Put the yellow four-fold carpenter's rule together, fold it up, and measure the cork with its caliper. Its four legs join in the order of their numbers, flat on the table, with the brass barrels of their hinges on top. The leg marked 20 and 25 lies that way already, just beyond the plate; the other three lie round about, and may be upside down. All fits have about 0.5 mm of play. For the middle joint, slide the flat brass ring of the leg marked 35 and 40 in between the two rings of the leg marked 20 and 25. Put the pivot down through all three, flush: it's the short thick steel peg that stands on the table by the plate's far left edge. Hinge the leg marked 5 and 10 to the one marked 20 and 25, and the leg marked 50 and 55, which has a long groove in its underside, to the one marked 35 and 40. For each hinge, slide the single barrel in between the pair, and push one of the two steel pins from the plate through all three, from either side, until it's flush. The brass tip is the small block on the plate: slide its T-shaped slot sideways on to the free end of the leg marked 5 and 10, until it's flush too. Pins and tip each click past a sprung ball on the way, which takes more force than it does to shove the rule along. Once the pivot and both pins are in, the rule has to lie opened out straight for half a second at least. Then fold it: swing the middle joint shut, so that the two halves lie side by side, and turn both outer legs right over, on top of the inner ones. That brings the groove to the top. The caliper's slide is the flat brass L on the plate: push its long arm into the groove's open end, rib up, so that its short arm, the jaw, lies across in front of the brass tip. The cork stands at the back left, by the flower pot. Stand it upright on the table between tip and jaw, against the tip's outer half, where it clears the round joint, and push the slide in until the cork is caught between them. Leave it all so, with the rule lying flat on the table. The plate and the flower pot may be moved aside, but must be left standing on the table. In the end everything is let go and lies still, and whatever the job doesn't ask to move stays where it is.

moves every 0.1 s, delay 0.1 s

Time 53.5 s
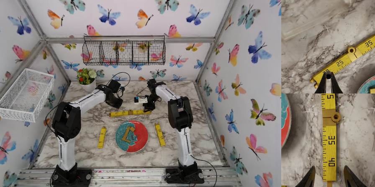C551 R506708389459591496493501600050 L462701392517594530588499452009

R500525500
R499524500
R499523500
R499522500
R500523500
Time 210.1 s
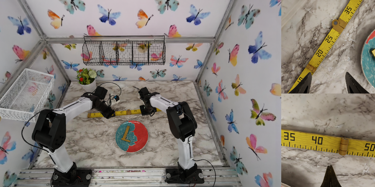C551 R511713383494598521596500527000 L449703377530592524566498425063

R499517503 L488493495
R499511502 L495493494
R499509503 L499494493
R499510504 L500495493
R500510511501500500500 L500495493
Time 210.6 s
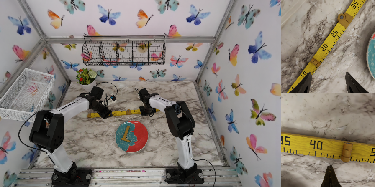C551 R510716384494598521596500527000 L447702377530592525566498425063

R501510518502500501500 L499495493
R502508530505500502500 L500495495
R502504540509499503500 L500497497
R502501547511499503500 L500500498
R500500550512499504500 L500502498
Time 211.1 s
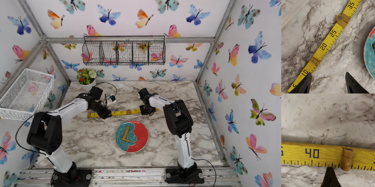C551 R511719391493597524597501526000 L446700376531591526565499424063

R495500552513498504500 L500502499
R491500551513498504500
R487500550513498503500
R485501548513498503500
R482501546513499503500
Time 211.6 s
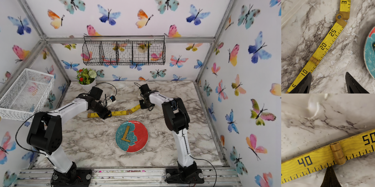C551 R508718406489592536596501526000 L446701376531592525565499424063

R480502543512499503500
R475502541512498502500
R473502538512498502500
R467503533511496502500
R464503529511494503500
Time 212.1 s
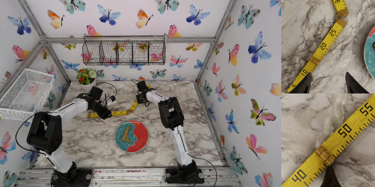C551 R500718419486587548596501527000 L446701376531592525565499424063

R462503527511492503500
R461504524511491503500
R459504521510490503500
R460504517509490503500
R468505512507492503500
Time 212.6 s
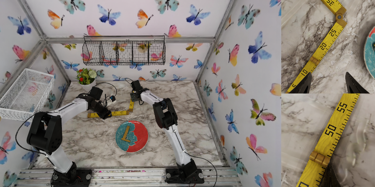C551 R487718427480580556594500534000 L446701376531592525565499424063

R472505510505492503500
R475505509504493502500
R475505509503493502500
R477505506503493502500
R479506503502493501500
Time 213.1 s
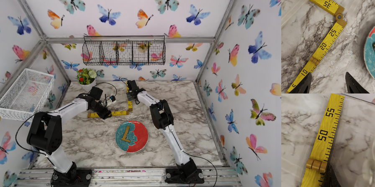C551 R480718430476577559592500539000 L446701376531592525565499424063

R484506501501494501500
R485506502501495501500
R485506502501495501500
R483506502501494501500
R482507502501494501500
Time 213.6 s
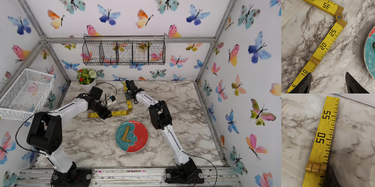C551 R477718431474576559591499541000 L446701376531592525565499424063

R485507500500494501500
R488508499500495501500
R491508499499496501500
R491508499500496501500
R491508499500496501500
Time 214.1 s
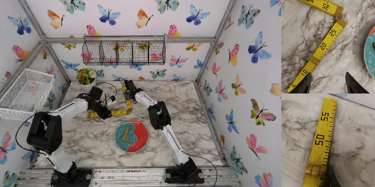C551 R475717431473576559591499542000 L446701376531592525565499424063

R491508499500496501500
R492507500500496501500
R493505500500497501500
R495505499
R497505498
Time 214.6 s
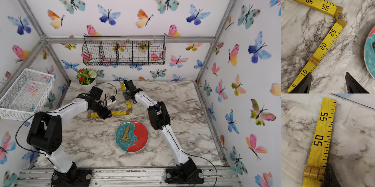C551 R474718432471575559590500545000 L446701376531592525565499424063

R499505498
R500505498
R501505498
R501505498
R501505498
R501505498
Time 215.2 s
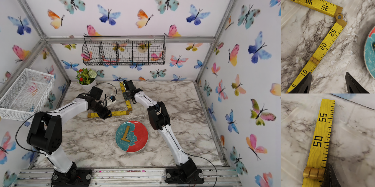C551 R473718432470575559589500545000 L446701376531592525565499424063

R502505498
R502505497
R502504497
R496505494499497499500
R490504491499495499500
R479504484499488499500
R469504477499483499500
R463504472498477500500
